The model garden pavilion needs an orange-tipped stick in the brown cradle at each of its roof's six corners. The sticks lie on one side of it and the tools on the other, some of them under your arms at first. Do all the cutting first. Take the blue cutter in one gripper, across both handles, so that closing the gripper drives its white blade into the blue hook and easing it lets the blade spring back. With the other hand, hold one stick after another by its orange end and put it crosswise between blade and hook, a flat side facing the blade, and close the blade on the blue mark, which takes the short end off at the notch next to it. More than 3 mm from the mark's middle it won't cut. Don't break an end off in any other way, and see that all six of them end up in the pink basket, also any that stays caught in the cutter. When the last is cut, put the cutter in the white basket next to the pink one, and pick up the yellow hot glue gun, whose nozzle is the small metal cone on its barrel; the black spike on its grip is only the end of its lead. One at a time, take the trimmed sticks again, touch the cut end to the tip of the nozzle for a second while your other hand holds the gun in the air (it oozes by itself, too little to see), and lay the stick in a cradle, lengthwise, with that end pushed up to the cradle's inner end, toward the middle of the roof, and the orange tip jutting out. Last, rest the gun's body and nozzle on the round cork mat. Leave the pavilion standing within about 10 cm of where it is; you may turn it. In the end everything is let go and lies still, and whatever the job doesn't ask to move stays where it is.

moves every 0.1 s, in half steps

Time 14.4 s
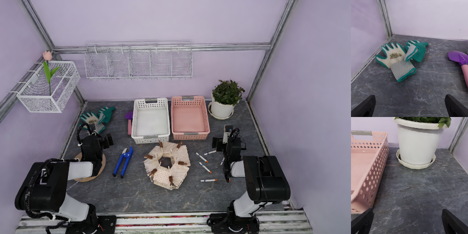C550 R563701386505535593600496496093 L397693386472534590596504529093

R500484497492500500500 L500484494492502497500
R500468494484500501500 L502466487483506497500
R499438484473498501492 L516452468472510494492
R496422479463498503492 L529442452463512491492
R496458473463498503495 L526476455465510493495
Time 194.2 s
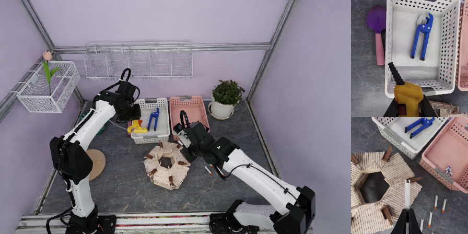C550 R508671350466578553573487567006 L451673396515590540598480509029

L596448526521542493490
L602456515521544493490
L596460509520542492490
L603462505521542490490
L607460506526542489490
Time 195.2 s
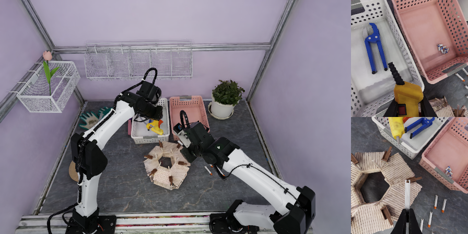C550 R508671350466578553573487567006 L480673397532586540592482465029

L565450500517520486490
L562446495517518486490
L558450493514516486490
L551452495514512486490
L547452496514510486490
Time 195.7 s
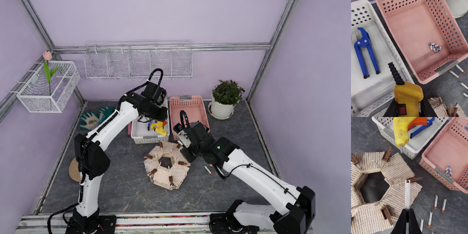C550 R508671350466578553573487567006 L485672395535585539589482459029

L542454497511510486490
L544454496511510486490
L544454496511510486490
L542456497511510486490
L538456499511508486490
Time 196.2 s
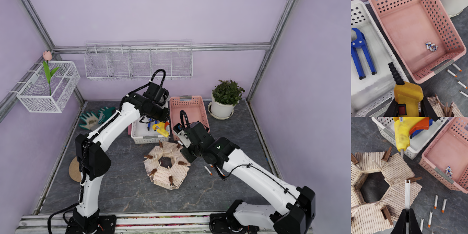C550 R508671350466578553573487567006 L488672393536585538588482457029

L533456502511508486490
L531456503513506487490
L530456504513506487490
L530456504513506487490
L527458504513506487490
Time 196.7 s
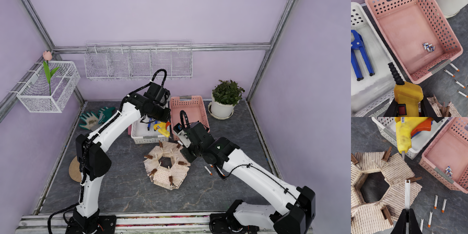C550 R508671350466578553573487567006 L490670393538584539587481455029

L520464506510504490490
L510474504507502493490
L503480503504500496490
L500490500
L499494499
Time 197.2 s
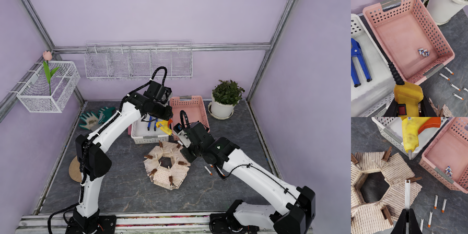C550 R508671350466578553573487567006 L493667394542581541586479453029

L497494497
L499494499
L499494499
L499494499
L499494499
L497496497
L497496497
L497498497
L497498497
L497496497
L497498497
L497498497
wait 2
L499504499
L499506499
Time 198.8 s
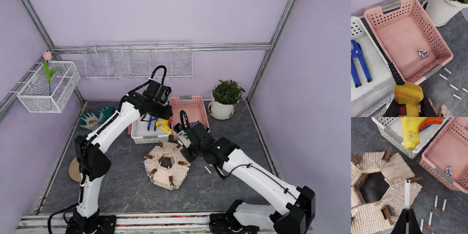C550 R508671350466578553573487567006 L492666394542580542586479453029

L499508499
L500508500
R503498503 L509506494499502501490
R506498506 L514506489499504501490
R508496506 L520504486
R507496504 L516504490500504500490
R504496504 L513504493
L510504496500502500490
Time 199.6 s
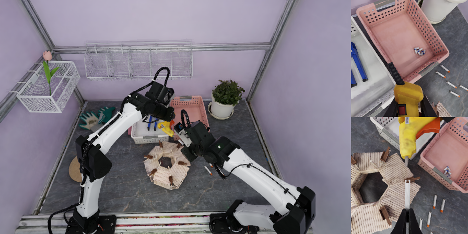C550 R508671350466578553574487566006 L495666391543581540585479451029

L513504493500504500490
L516502490
L513502493
L509502497
L504502501
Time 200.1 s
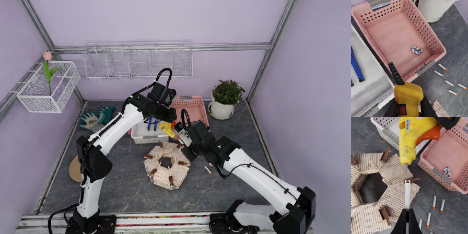C550 R508670350466577553573487567006 L497666389544581539584479449029

L501502504
L501502504
hold
hold
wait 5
L501504501
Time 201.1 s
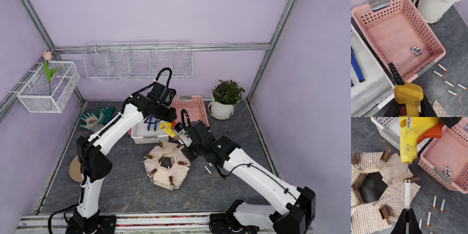C550 R508671350466578553573487567006 L497665389544580540584479449029

L501506501
L501506501
L501506501
L501506501
L501506501
L501506501
L500506500
L500506500
L500506500
L501506501
L500506500
L500506500
L500506500
L500506500
L499506499
R499500499 L504504496499502501490
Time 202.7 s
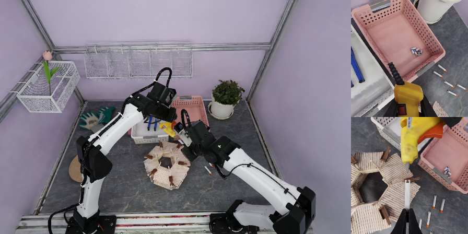C550 R508671350466578553573487567006 L498665389544580540584479449029

R497500497 L509504492
R497500497 L510502490500504500490
L511500489
L511500489
L509494492
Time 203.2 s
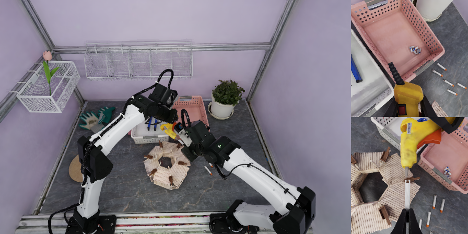C550 R508671350466578553573487567006 L499667388545581539583479448029

L509492492
L507492493501502499490
L507492493
L506492494
L504492496
L503494494
L501494496
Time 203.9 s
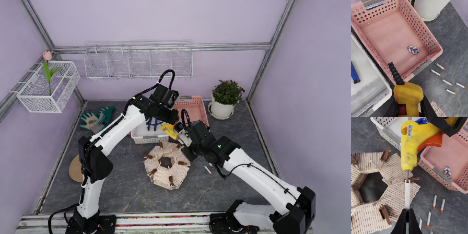C550 R508671350466578553573487567006 L500667387545581538582479447029

L501492496
L501488496
L501488499
L501488499
L500488500
L500490500
L500490500
L500490500
L500490500
L500490500
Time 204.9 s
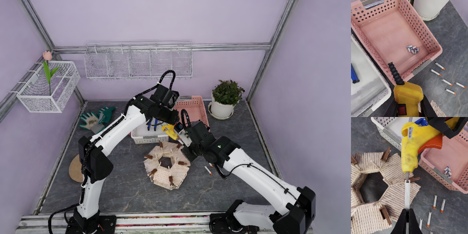C550 R508671350466578553573487567006 L500667387545581538582479447029

L499492499
L499494499
L499496499
L499496499
L499496499
L499496499
L499496499
L499496499
L499496499
L499496499
L499496499
L499496499
hold
L499496499
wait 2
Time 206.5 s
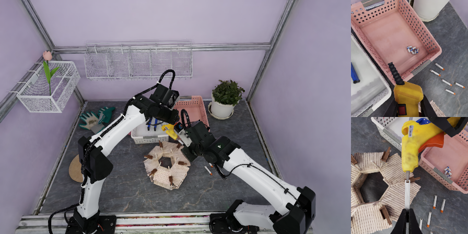C550 R508671350466578553573487567006 L500666387545580539582479447029

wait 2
R509502489499494499495 L497500503
R519506479497490497495 L493500507
R523514469493478493495 L483500514500498500490
R524524462489466489495 L476502521499494501490
R524536459483456486495 L467504527499492501490
R522544453480450483495 L460504534499490501490
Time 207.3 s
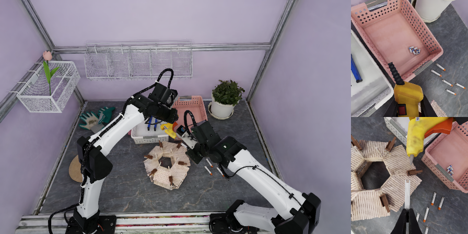C550 R512671346463581546564486576006 L498666389545580540583479449029

R519546448479446484495 L457508536499490501490
R515546446479444484495 L460510534499492501490
R502542448477444486495 L472508525
R490540450477446486495 L480510517499496501490
R488528462482458490495 L489510511
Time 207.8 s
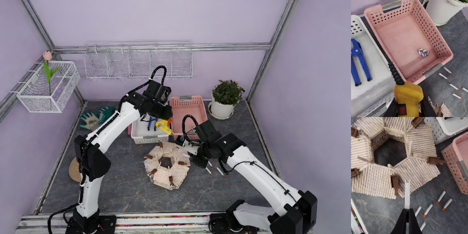C550 R515678340462589526539490592006 L492666393542581542586479454029

R487518473484470496495 L493510507
R487514482486478497495 L496510507
R487516484486482497495 L493510507
R489516486487486498495 L494508506
R490516487487488498495 L493510507
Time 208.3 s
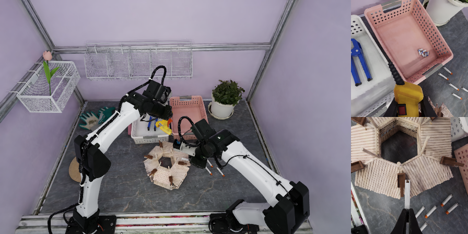C550 R514681338464592517530494595006 L492666393542581542586479454029

R492514489489490500495 L496510507
R490518490487492498495 L497508506
R492514489489494500495 L500508503
R493510490492494500495 L503508500
R494504489493494501495 L503508500
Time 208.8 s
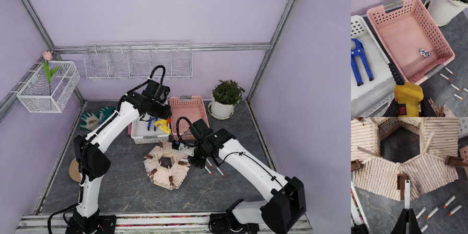C550 R513684338466593513529497596006 L491666394542581542586479454029

R493502487494494503495 L503508500
R494502489494494503495 L503508500
R494502489494494503495 L503508500
R494502489494494503495 L501508501
R496502493496496501495 L501508501
R497502494 L501508501
L501506501
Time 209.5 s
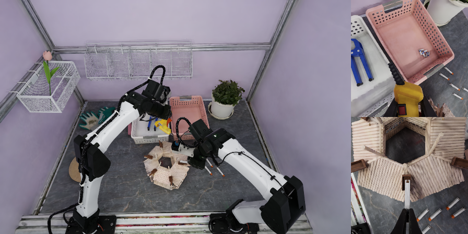C550 R512684337465593510527499596006 L491666394542581542586479454029

L501508501
L501506501
L501506501
L501506501
L501506501
L501504501
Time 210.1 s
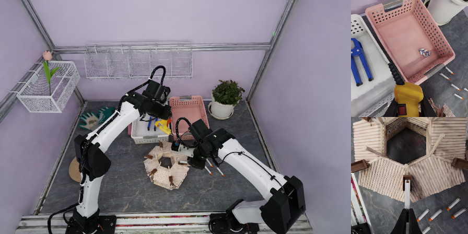C550 R512684337464593510526500597006 L491667394542581541586479454029

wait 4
R501502501
R501506501499500499495
R500510503497500497495
R500514503496500496495
R500516503494500494495
R500516503494500494495
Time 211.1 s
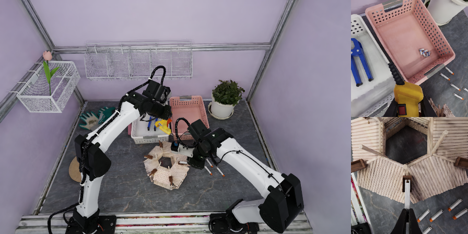C550 R512686337466594508526501597006 L491667394542581541586479454029

R500512503
R501506501
R499504501
R497504503
R494504503
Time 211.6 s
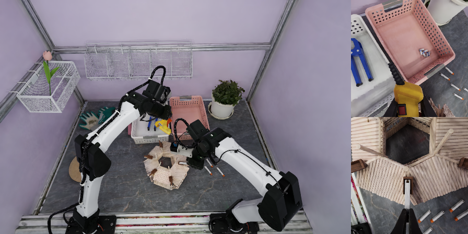C550 R512687337466594507525502597006 L491667394542581541586479454029

R494504506
R496504507
R497504506
R499504504
R499504504
R499504504
R499504504
R499504504
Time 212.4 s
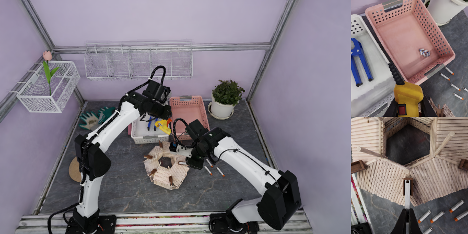C550 R511687337467594506525502597006 L491667394542581541586479454029

R499504504
R499504504
R500502503500500500523
R501500501500500500523
R504484499506500503517
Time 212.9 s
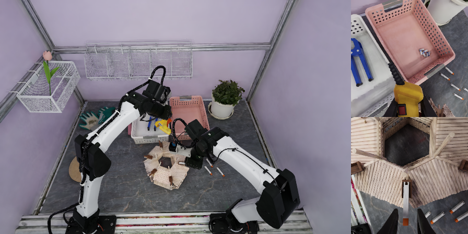C550 R511687337467594506526503597028 L491667394542581541586479454029

R507466493513500507500
R517448489514500509500
R526436486515500510500
R544440485513502507500
R557448486507504504500
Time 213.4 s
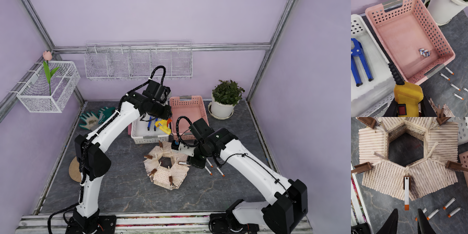C550 R512681337463592513526497597028 L491667394542581541586479454029

R568474492510516504500
R569496496514524509500
R571518501518534510500
R572528510520540511500
R569526522520546511500
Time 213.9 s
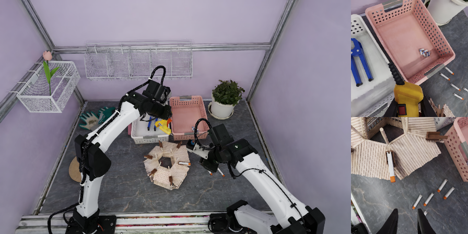C550 R526682337463588529545490589028 L491667394542581541586479454029

R569526530520548511500
R570528532517550509500
R572530533513552507500
R575534533507552504500
R576536532503552503500
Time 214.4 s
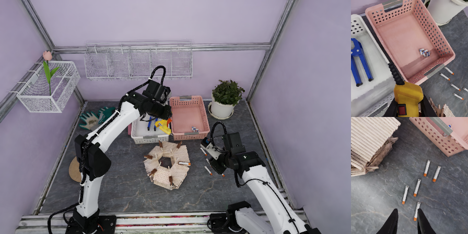C550 R539688342470585543569488571028 L491667394542581541586479454029

R549554513494540503500
R523566497487528501500
R503574486483518500500
R500556489486512500500
R500544492489510500500
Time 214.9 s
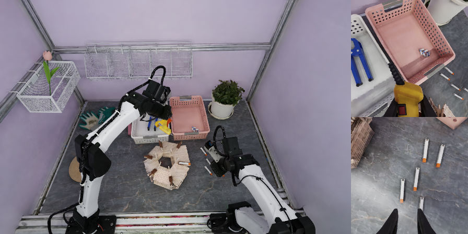C550 R543702342478590538581496558028 L491667394542581541586479454029

R501536493490510499500
R500536489490508499500
R502532487489506497500
R503528489492506497500
R504522490493504499500
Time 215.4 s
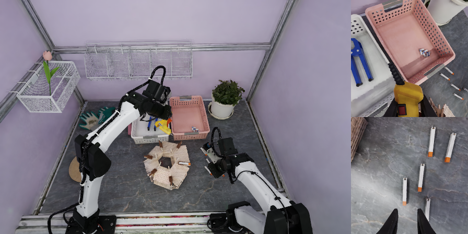C550 R543707341479592532583499556028 L491667394542581541586479454029

R503522489494504497496
R504522487493504499500
R504522487492504497500
R504520487493504499500
R506514489
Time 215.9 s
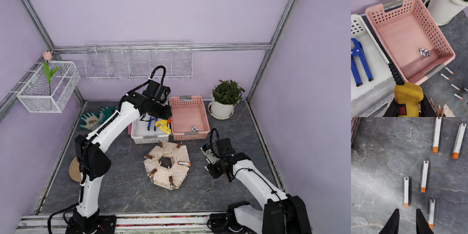C550 R542711340480594528584501554025 L491667394542581541586479454029

R507508490
R507506490
R507506490
R507506490
R507506490
R506504492
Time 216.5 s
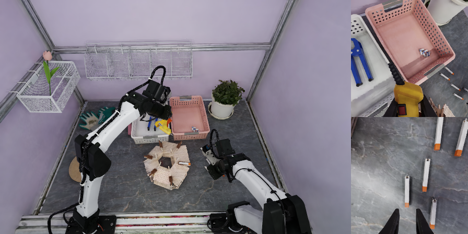C550 R542712339481594527584502554025 L491667394542581541586479454029

R504500496
R503498497
hold
hold
hold
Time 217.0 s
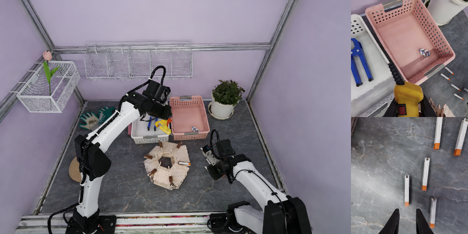C550 R542712339481594528584501554025 L491667394542581541586479454029

hold
R500516497
R500530494
R497538497
R497536506
R496530516
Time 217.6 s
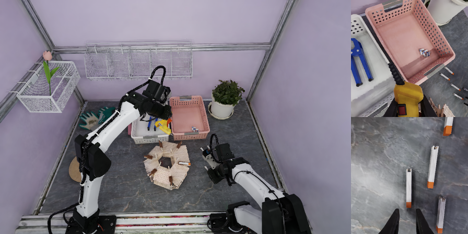C550 R543718336482595525584502554025 L491667394542581541586479454029

R494524520
R493514518
R494506517
R500500500500500500500
hold
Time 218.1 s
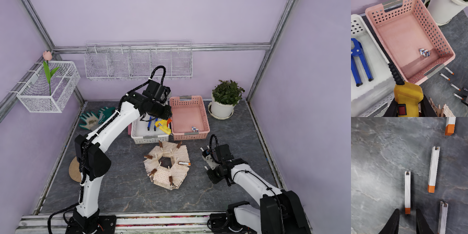C550 R543720337482595526584502553024 L491667394542581541586479454029

R501500496
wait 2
R499496501500500500500
R496492504503498500500
R494492508
R490492515
R487494518
R489496520
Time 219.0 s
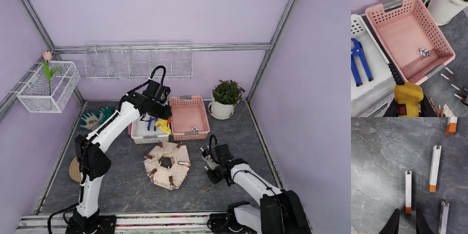C550 R543720336482595525584502554024 L491667394542581541586479454029

R490496518
R491496517
R493496516
R491496514
R491496514
R491496514
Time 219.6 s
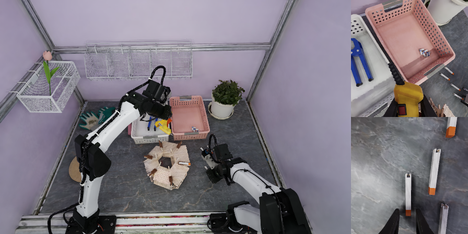C550 R542720337482595526584501554024 L491667394542581541586479454029

R493496513
R496496510
R497496506
R499496504
R497496503
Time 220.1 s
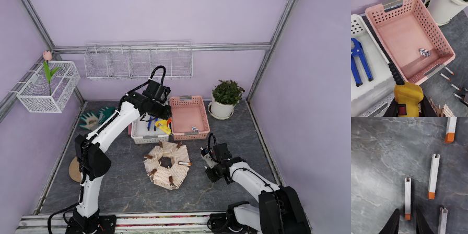C550 R542720338482595527584501554024 L491667394542581541586479454029

R499496501
hold
hold
hold
R500500500501500501476
R500500500501500501476
